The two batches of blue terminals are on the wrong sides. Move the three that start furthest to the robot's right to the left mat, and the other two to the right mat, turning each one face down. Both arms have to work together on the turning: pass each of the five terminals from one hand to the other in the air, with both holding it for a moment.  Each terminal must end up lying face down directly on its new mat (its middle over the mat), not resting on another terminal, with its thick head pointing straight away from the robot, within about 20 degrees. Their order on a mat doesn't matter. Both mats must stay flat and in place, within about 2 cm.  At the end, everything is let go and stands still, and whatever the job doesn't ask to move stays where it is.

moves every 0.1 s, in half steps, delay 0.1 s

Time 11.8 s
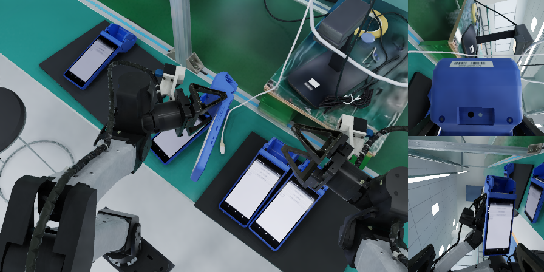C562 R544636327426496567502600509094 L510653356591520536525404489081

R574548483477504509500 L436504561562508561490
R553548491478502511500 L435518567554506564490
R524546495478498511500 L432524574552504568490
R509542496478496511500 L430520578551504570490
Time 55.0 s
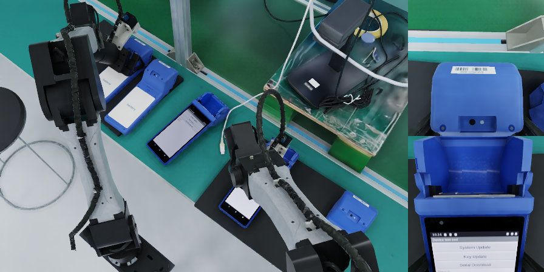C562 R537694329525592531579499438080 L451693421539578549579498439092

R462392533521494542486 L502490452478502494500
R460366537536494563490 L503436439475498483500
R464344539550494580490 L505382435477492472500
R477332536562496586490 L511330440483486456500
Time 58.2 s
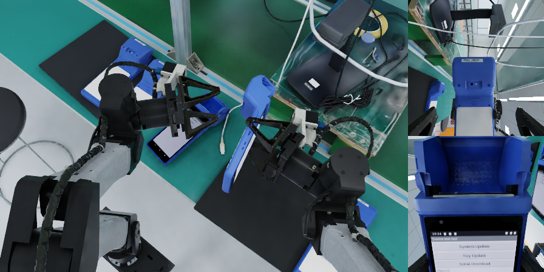C562 R523641333422500563499600499080 L510641347599500516500400501093

R504506505 L501506502
R504506505
R502504503
R502504503
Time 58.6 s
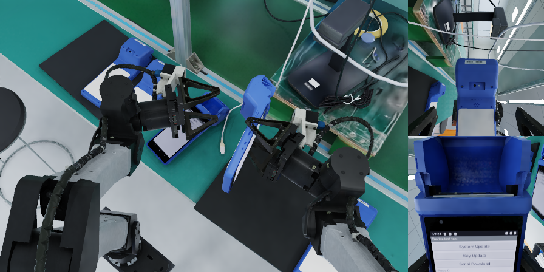C562 R523641333422500563499600499080 L510643347598500518500400503093

R502504503
R502504503
R502504503
R502504503
R501502502
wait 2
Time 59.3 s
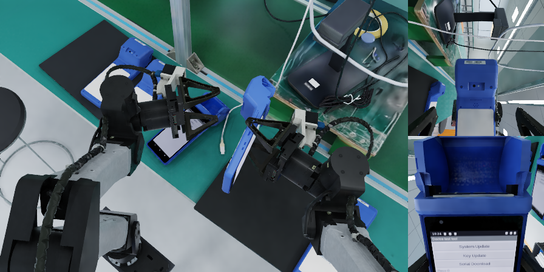C562 R523641333422501563499600498080 L510643347598500518500400504093

hold
hold
L517498517503488500500
L535496534503474500500
L562496521503476500500
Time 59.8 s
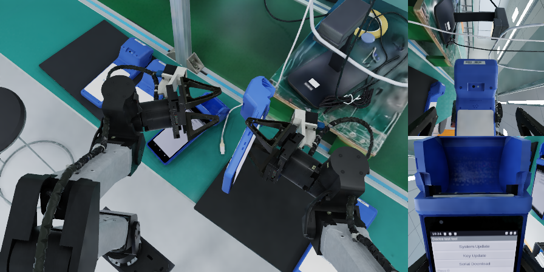C562 R523641333422501563499600498080 L512643347598500518500400504093

L577496508503480500500
L569496497503484500500
L555496497503484500500
L532496504503486500500
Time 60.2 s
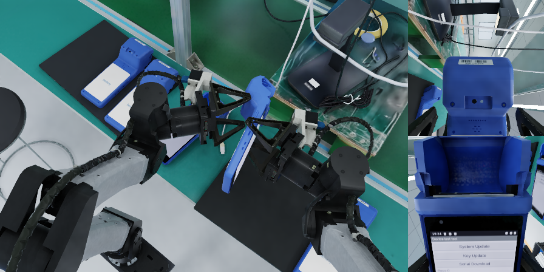C562 R523641333422501563499600498080 L526643344598501520500400504093

L522496504503488500500
L510496507503490500500
L503496508503492500500
L497496510503494500500
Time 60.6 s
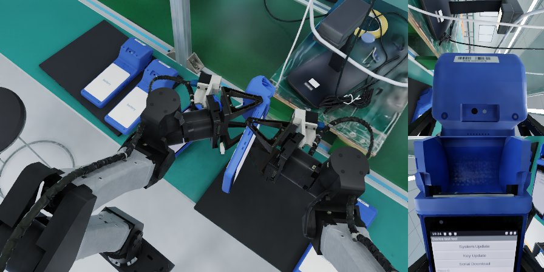C562 R523641333422501563499600498080 L530643343597501523501400503093

L496496508
L496496508503496500472
L495496506503496500472
L496498505503496500485
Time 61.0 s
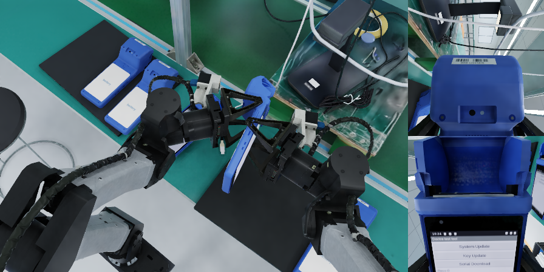C562 R523641333422501563499600498080 L530643343597501524500400503081

L498498504503498500485
L498498504503498500485
L497498502
L498498504
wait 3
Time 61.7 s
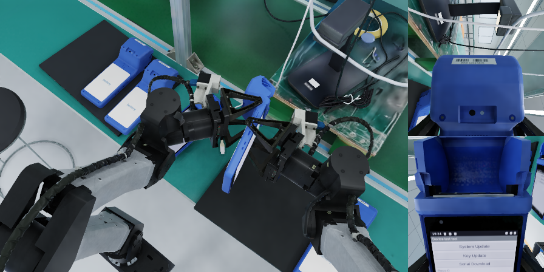C562 R523641333422501562499600498080 L530643343597501524500400503081

hold
R503502500500502500514
R503500500500500500514
R503502500500500500511
R500508500 L498494501
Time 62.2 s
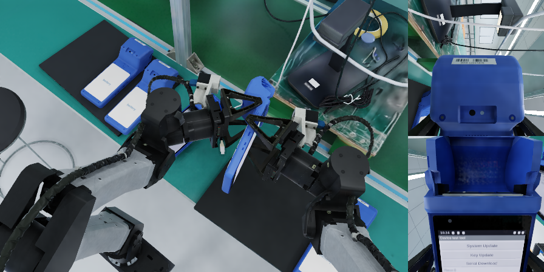C562 R523641333422500562499600499093 L530644344597502524502400502081

R498506497 L499494496500502497490
R498506494497498500500 L499494491500506497490
R510506483498494501500 L487502489501512502490
R519504471498492501500 L473510487504518505490
R553506454497494500500 L438532510509512516490
R588508441 L411558535512504526490
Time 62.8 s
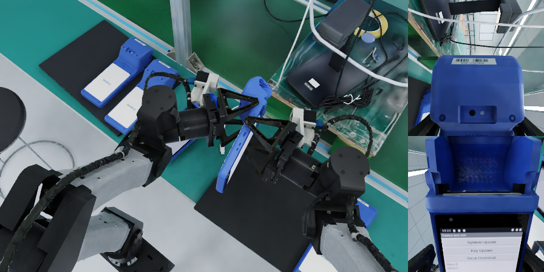C562 R522641332420500560499600500093 L527644344598503521503400500081

R625504444496506501500 L395552556522498534490
R624520447490506503500 L404522555535504534490
R608548461480504507500 L422494549545514534490
R598562471474504509500 L432490547546518536490
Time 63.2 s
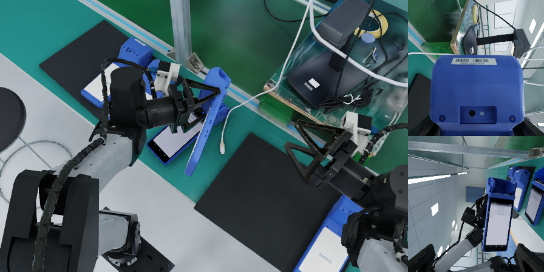C562 R545634327427495568503599510094 L506652358592519535523403493081

R566562479474500512500 L435504547541520539490
R545564487472498513500 L432512549538518542490
R517560493472494513500 L421514565537516547490
R504552495473494514500 L413510578538514549490
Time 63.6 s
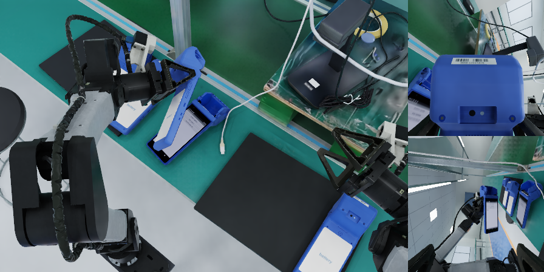C562 R558635325431496572505599510094 L491653373585534541547416474081

R496548495475492513500 L407510590538514552490
R496552495473494514500 L405512594536512553490
R496552495473494514500 L408514594533514553490
R495552496473494514500 L407514597532514554490
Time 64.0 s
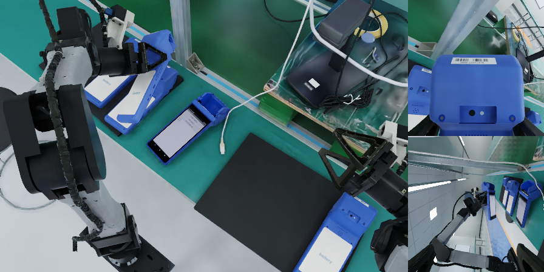C562 R558635325430496571505599510094 L472656390571552548570441460081

R495550496473496514500 L407514600529516553490
R496538495477498512500 L407514600529516553490
R498528494484498509500 L407514600526518553490
R498520494489500505500 L408514599526518553490
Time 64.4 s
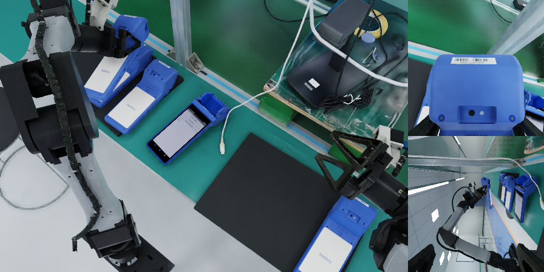C562 R558640325428499570501600503094 L453661408554565554583473451081

R498512497492500503500 L412514601522520548490
R499504498 L417512600521520542490
L431520595517516530490
R500494500 L443530588511514519490
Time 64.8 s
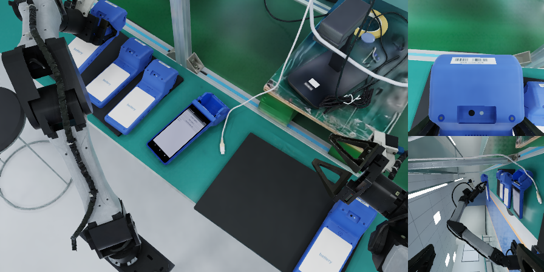C562 R558642325428501570497600496094 L435666426537572558582503443081

R500492500505500496500 L468552565504510505490
R500492500506500498500 L486570549496508495490
R500492500506500498500 L510562520492506489490
R500492500 L521540509493506487490
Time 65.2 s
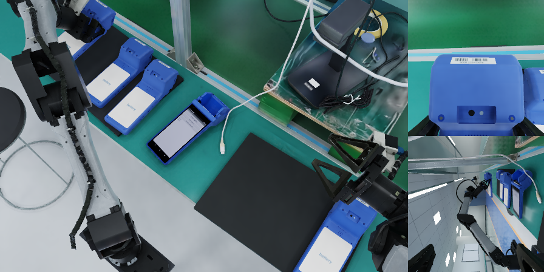C562 R558642325428500570498600497094 L424677437532575558580511441081

R500496500 L528506502498504487490
L527478510506504488490
L527470513509504489490
L527470513509504489490
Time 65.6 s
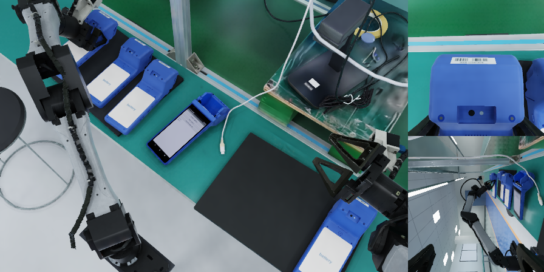C562 R558641325428499570499600500094 L424684436533578553580507440081

L527470513509504489490
L527470513509504489490
L527470513509504489490
L521470512507502490490
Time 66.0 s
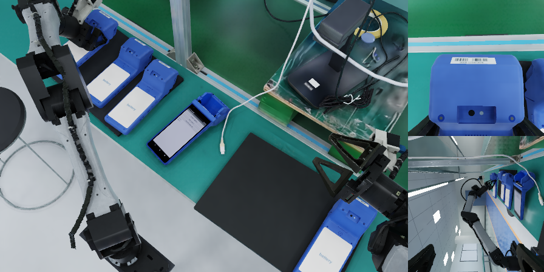C562 R558641324428499570498600499094 L425684436534577553579507440081

L514474509507502493490
L510476507506502495490
L508484504
L505488504
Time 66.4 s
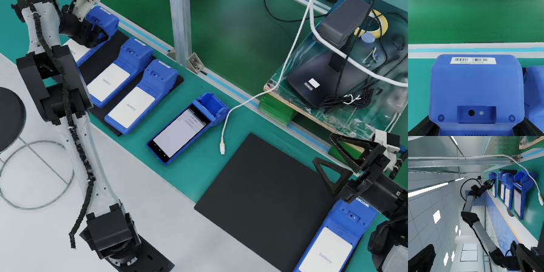C562 R558641324428499570498600499094 L426681437538574555579505439081

L501490502
L500492500
L500494500
L497496500
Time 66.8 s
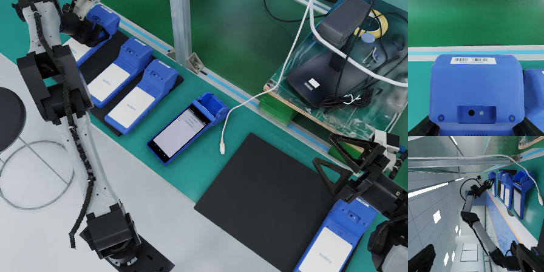C562 R558642325428499570498600499094 L427681437538574555579505439081

L497496500
L499496498
L499496498
L499496498
L499496498
L499496498
L499496498
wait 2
L499506498
L499508498
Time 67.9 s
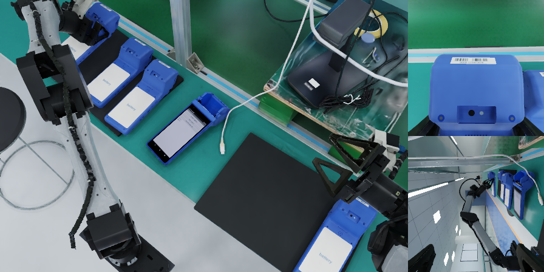C562 R558642325428499570498600499094 L427679437538574556579506439081

L499508498
L499522498494498499490
L499536496493498497490
L501558494488498497490
L501580492485500496490
L501584492484500495490
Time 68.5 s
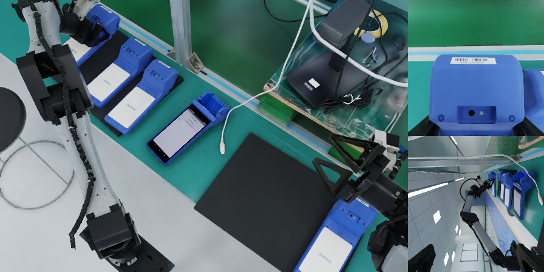C562 R558642325428499570498600499094 L427681437538574556579505439081

L503598490481500494490
L503600490481498494490
L503592490483498493490
L501572492486498495490
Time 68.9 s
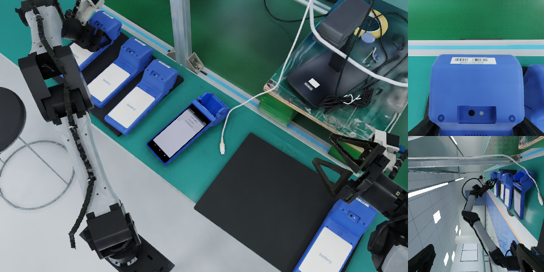C562 R558642325428499570498600499094 L427686436539575553579502439081

L501564492488500497490
L501562492488500497490
L501562492488500497490
L501564492488498497490
L501562492488500497490
L503558488486500495514
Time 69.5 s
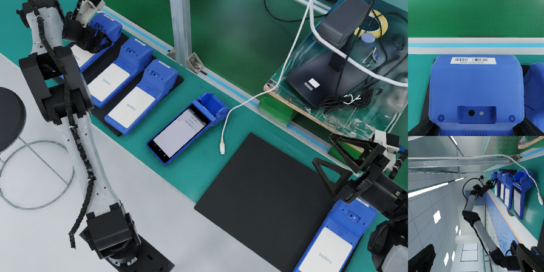C562 R558642325428499570498600499094 L427688436539576552579501439081

L504544485488500497514
L500506470488502497511
L499488451484504495500
L475438459497502502500
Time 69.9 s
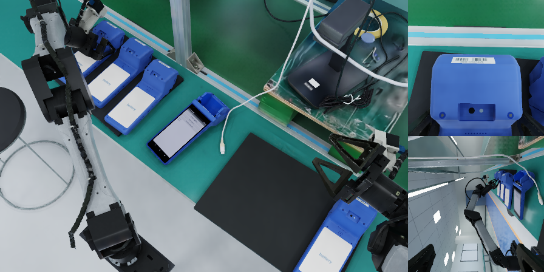C562 R558642325428499570498600499094 L428694435541577549579497439093

L451384474513500511500
L472362454515498514500
L505362429513498515500
L574422397498502511500
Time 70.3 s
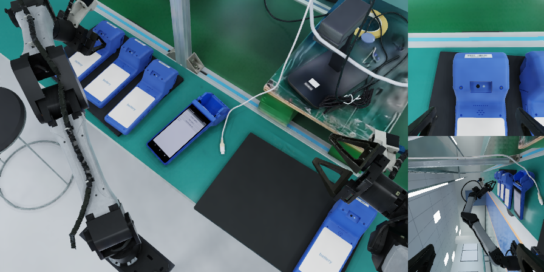C562 R558642325428499570498600499094 L424678428538576553579503439093

L612480392493506510500
L634528392487506509500
L634548392484504509500
L624542395488498511500
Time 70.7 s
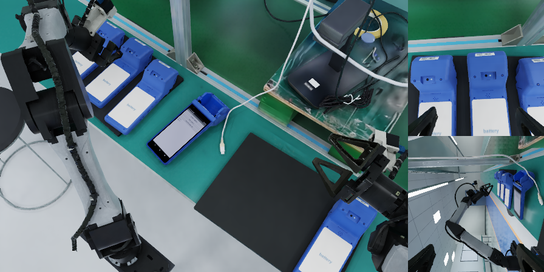C562 R558642325428499570498600499094 L443674412539578548575503434093

L615528399492496513500
L612520402493494515500
L612522402493492515500
L611530397492492513500
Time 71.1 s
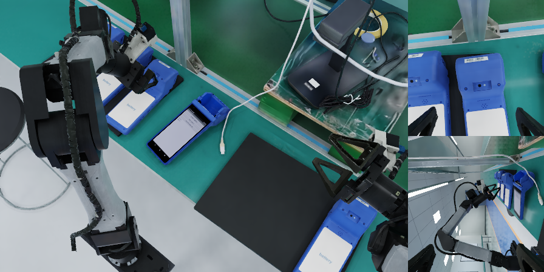C562 R558642325428499570498600499094 L467678395538582543571503430093

L608536394489492513500
L601536397491496511500
L594534402491498511500
L562530423493498510500
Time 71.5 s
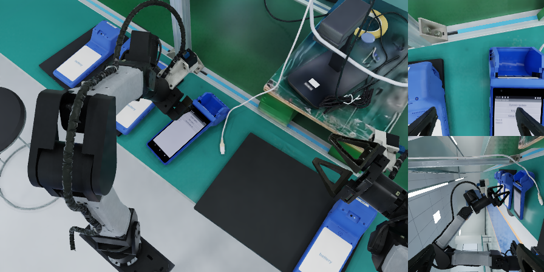C562 R558642325428499570498600499094 L489682378538584538566504425093

L535526443494496509500
L502522469494490509500
L484518482494488509500
L479516488496490508500
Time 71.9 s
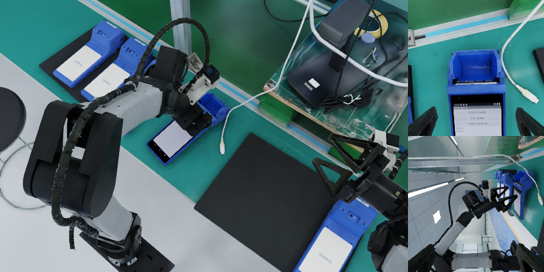C562 R558642325428499570498600499094 L499683370538585536564504423093

L481516487496492508500
L481516487496494508500
L482518486496494508500
L483516487496494508500
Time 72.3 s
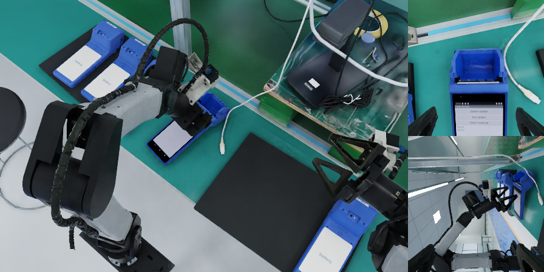C562 R558642325428499570498600499094 L498684370537586537565504424093

L489510491496496505500
L494504495
L496502495
L498504494
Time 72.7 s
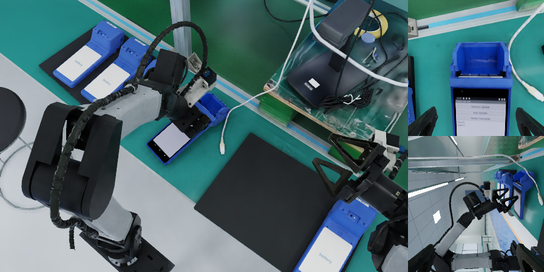C562 R558642325428499570498600499094 L496685369534587537567506426093

L499504496
L499504496
hold
hold
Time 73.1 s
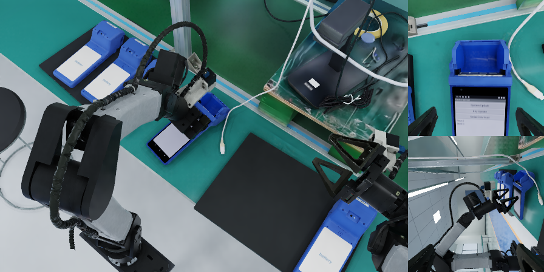C562 R558642325428499570498600499094 L496685369533587536567505426093

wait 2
L502514496496502501500
L504530492488502501500
L501554484481502504500
L498574480475502506500
L499564481476502505500
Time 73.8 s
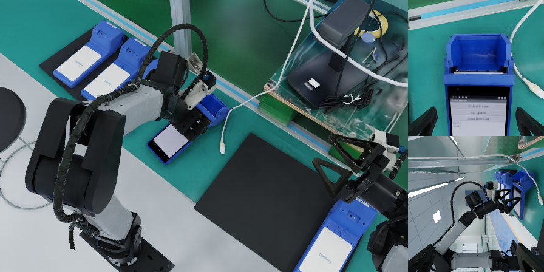C562 R558642325428499570498600499094 L496691367531590530567502426093

L498548484482502503500
L501528492490502500500
L504516495
L505512496
